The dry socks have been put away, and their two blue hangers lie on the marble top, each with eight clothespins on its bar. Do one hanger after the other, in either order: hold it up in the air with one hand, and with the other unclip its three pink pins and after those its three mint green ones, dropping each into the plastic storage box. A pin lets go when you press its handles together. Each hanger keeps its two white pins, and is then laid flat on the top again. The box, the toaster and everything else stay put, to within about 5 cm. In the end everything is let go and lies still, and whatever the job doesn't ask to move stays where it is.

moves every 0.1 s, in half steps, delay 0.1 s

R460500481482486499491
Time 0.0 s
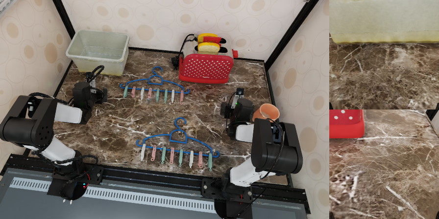C559 R588694376530547583595478478094 L416693394491545589599516502094

R422502459462474500491
R385500441446460498485
R370502432437454496489
R369518421425452495484
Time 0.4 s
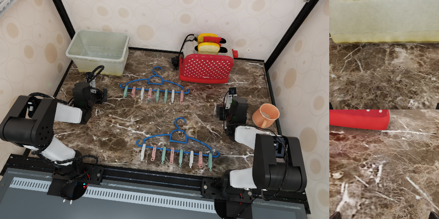C559 R576691372519557580597476494078 L416693394491545589599516502094

R373534406416454494489
R377536395413454492485
R379530390414454491490
R381528389414454491484
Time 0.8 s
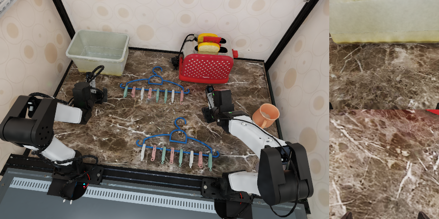C559 R553691364501580560593477528058 L416693394491545589599516502094

R384526386415456493489
R393520391420460493486
R399512394424462493491
R438508418447476494495
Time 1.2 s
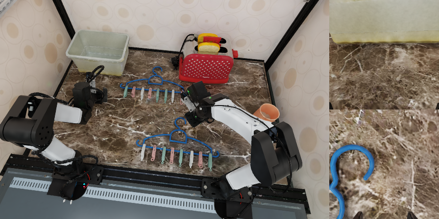C559 R534693353493595530583488555041 L416693394491545589599516502094

R477504440464490494500
R506500460479500497500
R509496476487502495500
R504494485490502498500
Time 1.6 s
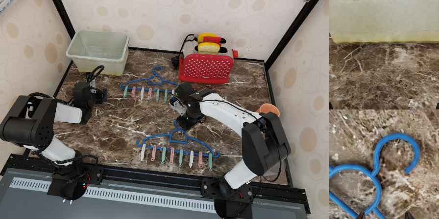C559 R525695345493599511576499566037 L416693394491545589599516502094

R504494489493502499500
R503496492
R502500495
hold
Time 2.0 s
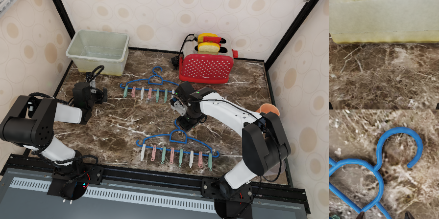C559 R526694344493599508576500565037 L416693394491545589599516502094

hold
hold
hold
R491520491
R485540481500498500500
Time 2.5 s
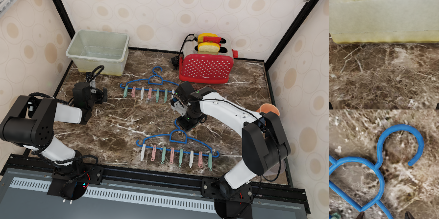C559 R526694343494600507576501565037 L416693394491545589599516502094

R485562482
R488578488
R489572501
R490560507
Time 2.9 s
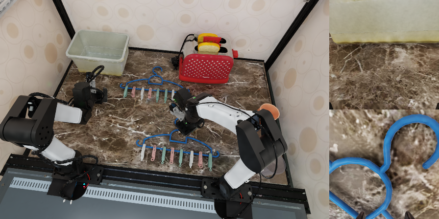C559 R525702341495600504576501564037 L416693394491545589599516502094

R488542508508498503500
R492532506505498502500
R492522502
R495516498
